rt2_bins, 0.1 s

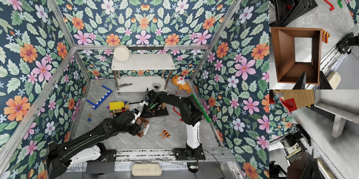R 255 19 103, -45 74 -50, -2 -57 -82, 5. L 131 52 183, 19 -64 -74, -54 -70 46, 25. Camera -125 84 908, 63 -1 -78, -2 -100 0

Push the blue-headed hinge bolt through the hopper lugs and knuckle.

0 131 120 134 124 117 125 255 131 134 127 135 121 130 186
